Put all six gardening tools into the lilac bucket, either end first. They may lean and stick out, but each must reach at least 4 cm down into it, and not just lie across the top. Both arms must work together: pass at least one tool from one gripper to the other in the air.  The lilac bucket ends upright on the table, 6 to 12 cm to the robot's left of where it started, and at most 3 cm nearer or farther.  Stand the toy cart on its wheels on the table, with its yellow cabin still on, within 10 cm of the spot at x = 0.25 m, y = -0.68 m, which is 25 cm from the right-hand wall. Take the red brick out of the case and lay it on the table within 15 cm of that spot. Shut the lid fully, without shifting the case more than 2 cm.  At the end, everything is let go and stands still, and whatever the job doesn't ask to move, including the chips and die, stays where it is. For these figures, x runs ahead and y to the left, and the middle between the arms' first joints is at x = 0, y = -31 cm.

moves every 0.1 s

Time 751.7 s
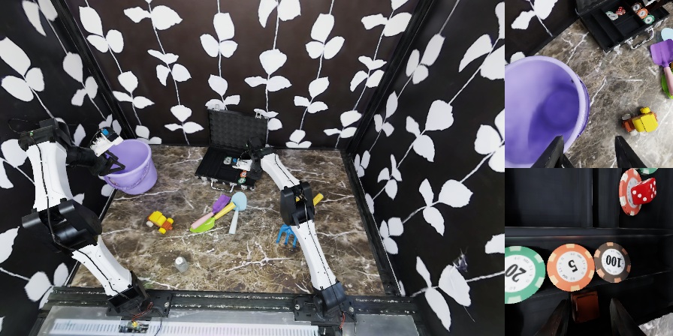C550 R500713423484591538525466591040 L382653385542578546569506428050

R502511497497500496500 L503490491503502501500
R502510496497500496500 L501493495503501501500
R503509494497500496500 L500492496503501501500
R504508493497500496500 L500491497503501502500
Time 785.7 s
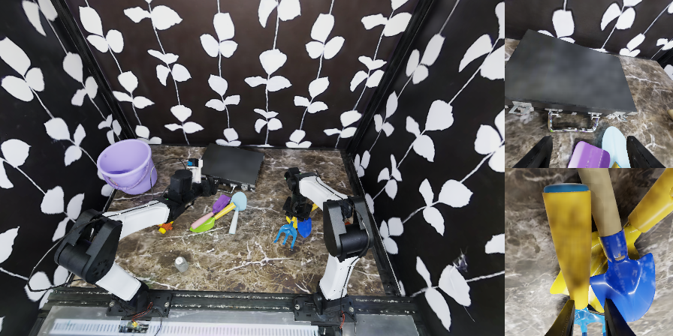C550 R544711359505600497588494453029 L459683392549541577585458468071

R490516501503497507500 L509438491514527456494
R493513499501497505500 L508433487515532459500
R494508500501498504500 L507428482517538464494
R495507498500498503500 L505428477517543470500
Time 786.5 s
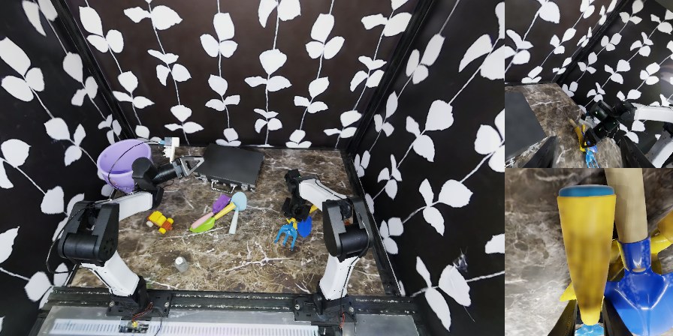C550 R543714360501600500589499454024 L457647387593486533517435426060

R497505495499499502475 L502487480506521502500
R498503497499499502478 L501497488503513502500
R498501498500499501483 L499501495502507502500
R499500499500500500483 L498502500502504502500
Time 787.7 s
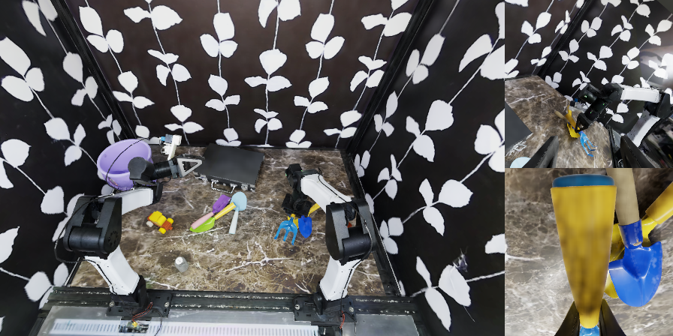C550 R541706360498600499590501457018 L457645382597486518505438422060

R465437506512480516490
R454448504513473521490
R447454505515470524490
R443456509517468526490
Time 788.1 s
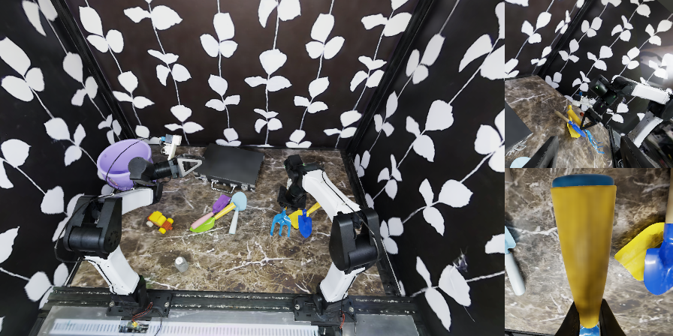C550 R529692362478597506596522481018 L457645382597486518505438422060

R440455513520467528490
R438451517523467530490
R437448518524466532490
R436446518525466532490
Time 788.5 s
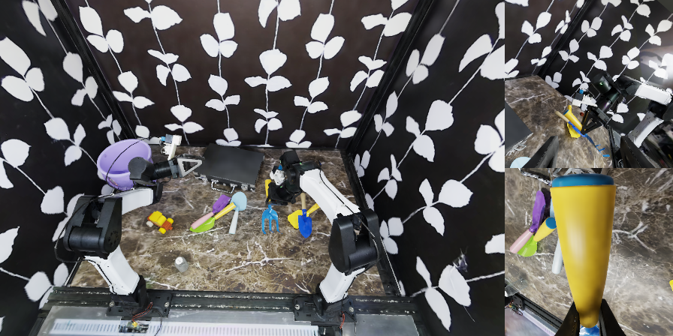C550 R513684365452587509587547514018 L457645382597486518505438422060

R435446518525466533490
R435451516523465532490
R435454515522465532490
R436453513522465532490
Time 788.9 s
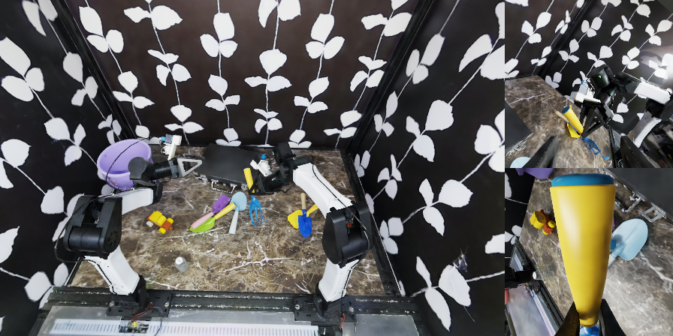C550 R496675370428569504562562548018 L457645382597486518505438422060

R437450511523465533490
R441449508522467532490
R445450506521468532490
R458458502517474526490
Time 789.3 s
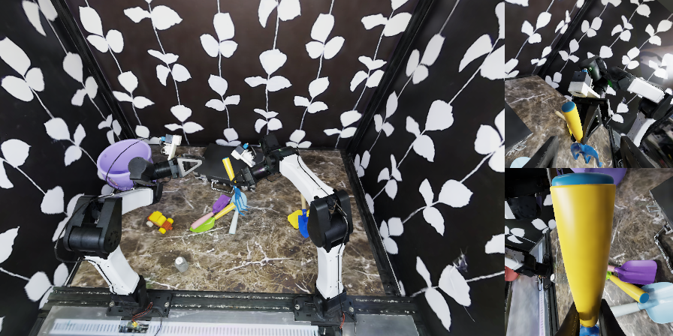C550 R478666375413549490527563573018 L457645382597486518505438422060

R470465498513480521490
R484473494507487514490
R491478494504492510490
R494481495503495507490
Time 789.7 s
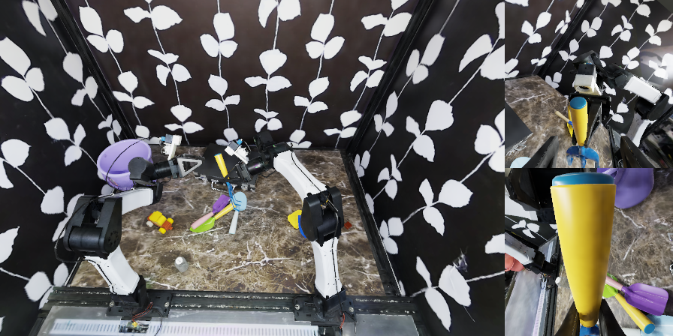C550 R474662375410540483512559580018 L457645382597486518505438422060

R494484496502496506490
R495485497502497505490
R495485497502497505490
R495487498502497504490
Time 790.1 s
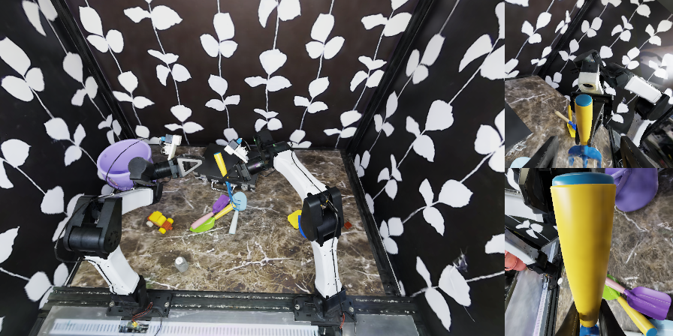C550 R473660375409538482509559581018 L457645383597486518505438422060

R497491498501498503490
R498497499
hold
R500502500
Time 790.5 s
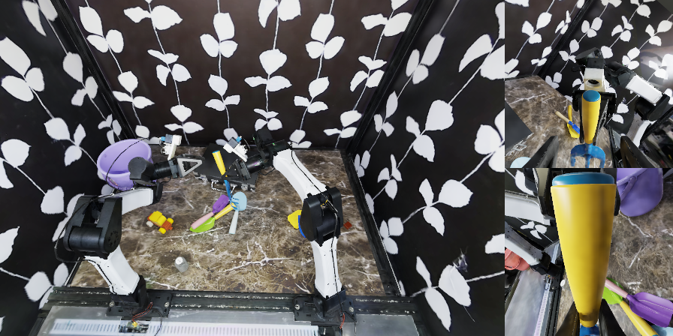C550 R472658374409536481506558581018 L457645383597486518506438422060

R500503500
R501502500
R500502500
R500502500
R501502500
R500502500
R500502501
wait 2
L503500500
L506500500
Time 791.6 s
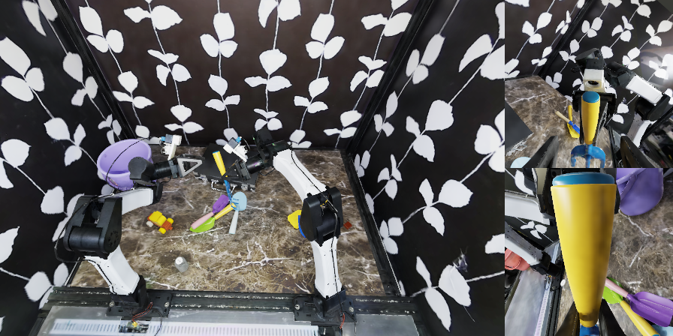C550 R472658374409536481506558581018 L457645383597486519506438422060

L515501500502499500500
L524501500503499499500
L532499500503499499500
L534498502
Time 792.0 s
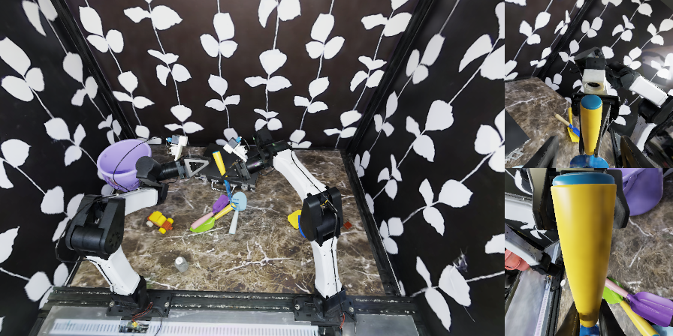C550 R472658374409536481506558581018 L463646383597485519506439421060

L530496505
L526494507
L518497507
L513499505
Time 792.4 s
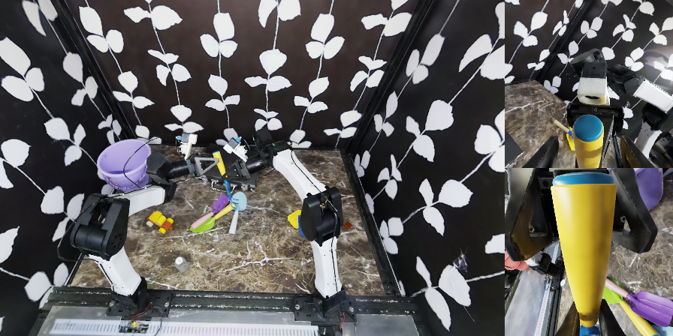C550 R472659375409536481506559581018 L471644384597485519506440420060

L508500502500499500494
L506499500501500500494
L505498498
L505498497
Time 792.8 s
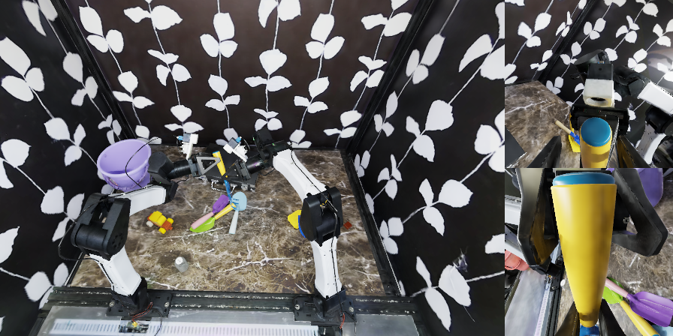C550 R472659375409536481506559581018 L472645385596485522508439421054

L505498497
L505498497
L504498497501502500488
L502498498500501500488
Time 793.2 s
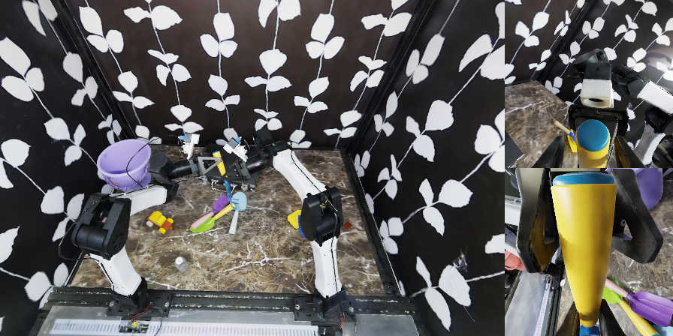C550 R472659375409536481506559581018 L473645385597485521508440421049

L501498499500501500493
hold
hold
hold
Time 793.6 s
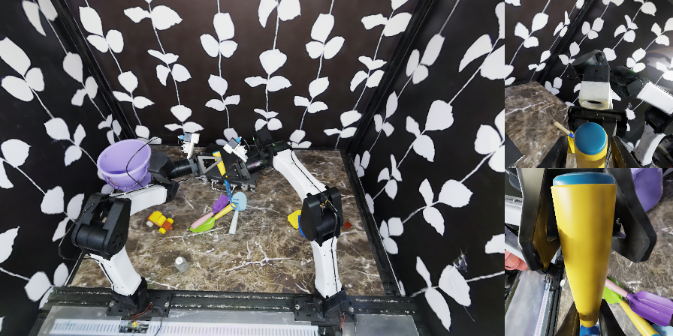C550 R472659375409536481506558581018 L473644385597485520507440420042

L500501499500500500487
L500501498500500500487
L500501499500500500493
hold
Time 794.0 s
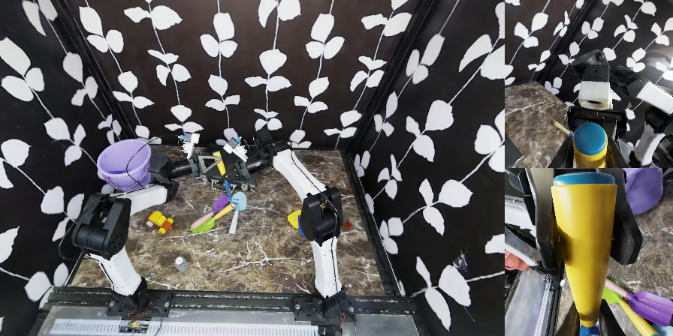C550 R472659375409536481506558581018 L473644385597485520507440420030

hold
hold
L500501499500500500470
L500501499500500500470
L500501499499500500477
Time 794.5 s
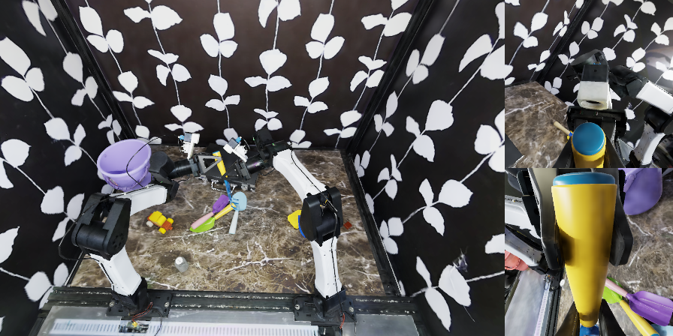C550 R472659375409537481507559581018 L473644385597485520507440420024

L500501499499500500477
L500501499499500500477
hold
hold
hold
hold
hold
R500498500
hold
R500498500
R500498500
R500498500
R500498500
R500498500
R500498500
hold
R500498500
R500498500
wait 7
R500499500501500500539
R500499500501500500539
R500499499500500500529
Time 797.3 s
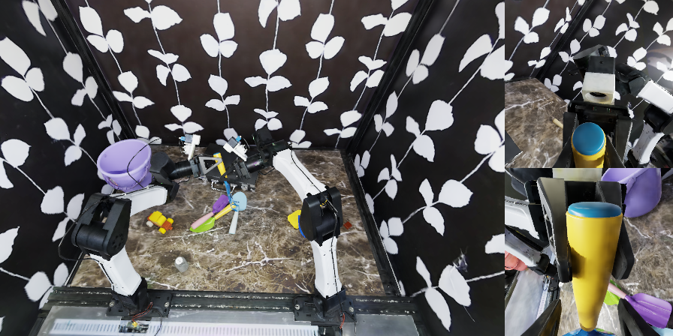C550 R472658375409536482506557582055 L473646385597486520507438422024

R501503497 L498496501
R502503497 L498495501503499499490
R502503497 L498495501503499499490
R502503497 L499495501503500499490
R501503497 L499495501503500499490
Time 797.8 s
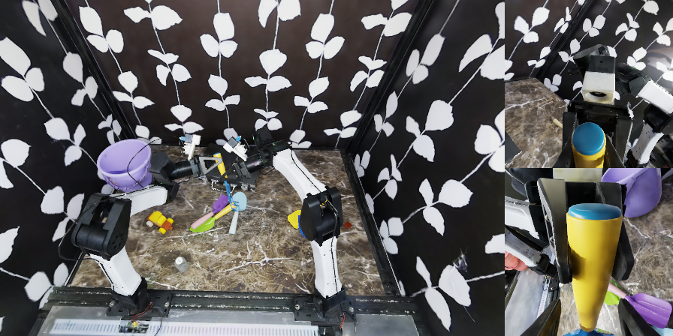C550 R472658375409536482506557582055 L474646384597486520507438422024

R506501498 L493495501502498500490
R512499500 L486496502501496500490
R528497504499503496500 L466494508499489501490
R543495508499505493500 L447492513497483501490
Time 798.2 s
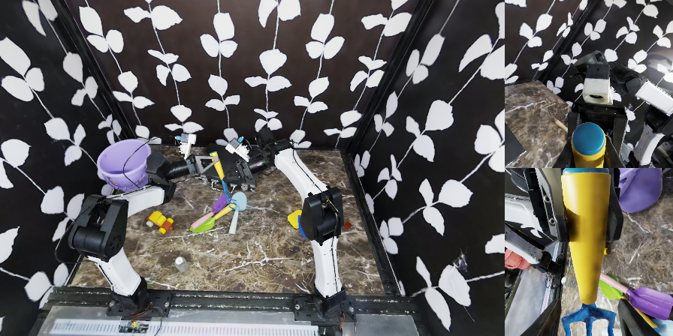C550 R476658375409537481508559580055 L468644385596485525511439422024

R555503510498512485500 L432487522496473503490
R560514507496517477500 L426484529495466505490
R557529501493521469500 L424482532494462508490
R554537499492524465500 L422484533494460510490
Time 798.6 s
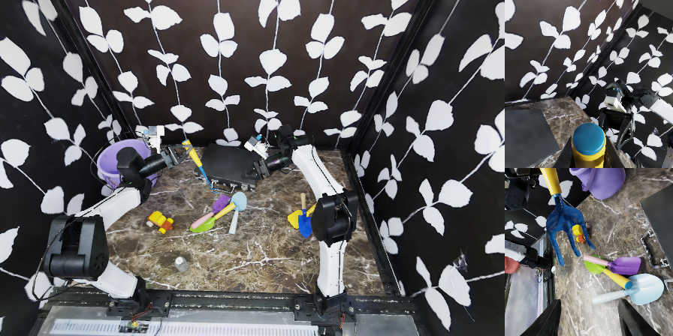C550 R492659377414550492527559576055 L448636391586487550533439428024

R554543501491526463500 L419485534494459513490
R556546504491528461500 L417486533494458516490
R559547508491530460500 L414489530492458519490
R561546508491531460500 L412491527490458521490
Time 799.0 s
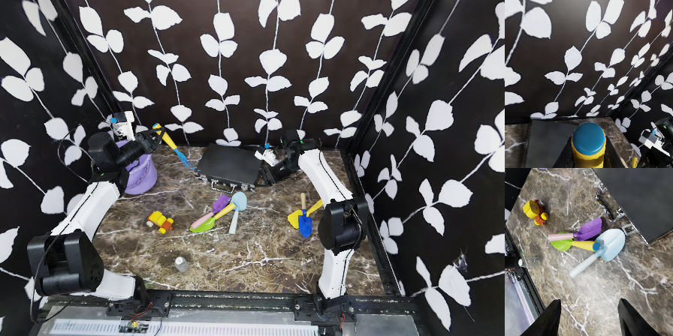C550 R508672376439579505566548558055 L420625403555498583570447452024

R562544507491532460495 L410495524488459524490
R564542506492532460495 L409498522485460526490
R566541505493532460500 L409506522481461527490
R567540504493532459500 L408516523477462527490
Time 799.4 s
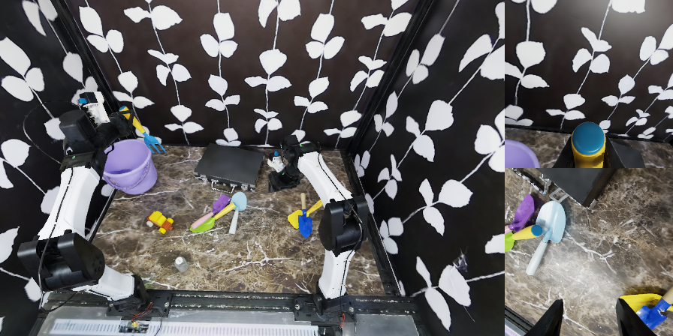C550 R521682377468594510589527536051 L397615409522508597591462482024

R567540503492531459500 L411525522473464526490
R567542503491531459500 L413526519472466526490
R564545501490530460500 L427531519473473522490
R563542500491529461500 L438537519474479518490
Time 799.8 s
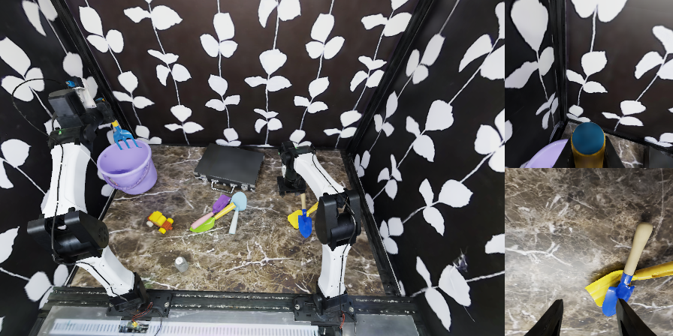C550 R539694377507600504600492506051 L371615420482528594597488521024

R553530500494524467500 L459552518476488510490
R543519500496518474500 L475562517479495503490
R530509501498512481500 L486568513480499499490
R521503502500507487500 L489565513483500498490
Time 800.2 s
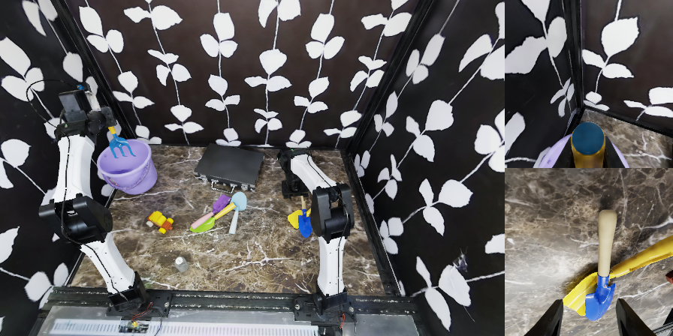C550 R548700377526596497596474492051 L364629425476543587596497528024

R516502502500504490500 L490561512486500498490
R514503500499503492500 L490559511488500498490
R513503500498502492500 L491556509490500499490
R512503500498502493500 L491551509493500500490
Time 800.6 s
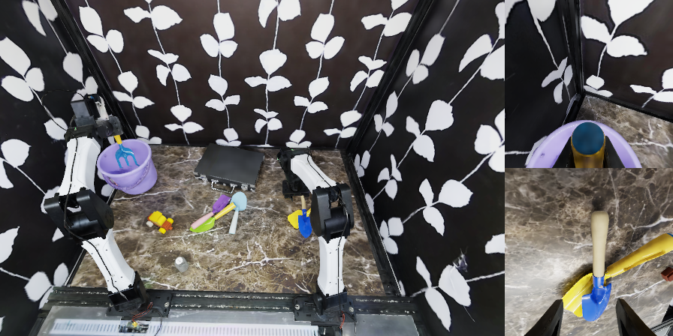C550 R549699377529596496595470490051 L363645427477553582596497529024

R510504500498502494500 L491547508495500501490
R507503500499501496500 L492544507497500501490
R504501500 L492542505498500501490
L492541504498500501490
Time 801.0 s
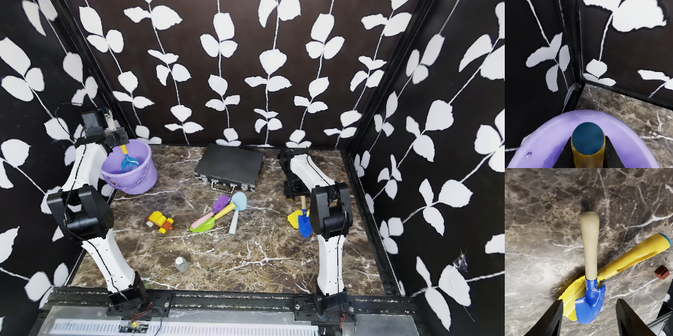C550 R551700377534594495593466489051 L363659427478558578596497529024

L493537503498500501490
L493534503
L494536502498500501490
L494538500497500501490
